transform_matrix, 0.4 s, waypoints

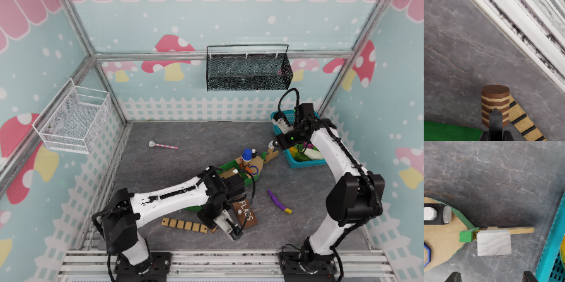R 430 -244 199, 44 25 -86, 50 -87 0, 44. L 109 39 138, -14 -4 -99, -68 73 7, 9. Camera -118 47 886, 63 0 -78, 0 -100 0
right matrix: 0.749 0.495 0.439 0.430 0.429 -0.869 0.248 -0.244 0.505 0.002 -0.863 0.199; gripper: 0.044
left matrix: -0.721 -0.679 -0.140 0.109 -0.681 0.731 -0.038 0.039 0.128 0.068 -0.989 0.138; gripper: 0.009

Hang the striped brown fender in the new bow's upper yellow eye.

right matrix: 0.749 0.495 0.440 0.430 0.429 -0.869 0.248 -0.244 0.505 0.002 -0.863 0.199; gripper: 0.045
left matrix: -0.290 -0.952 0.094 0.083 -0.957 0.291 -0.004 0.113 -0.024 -0.091 -0.996 0.165; gripper: 0.000
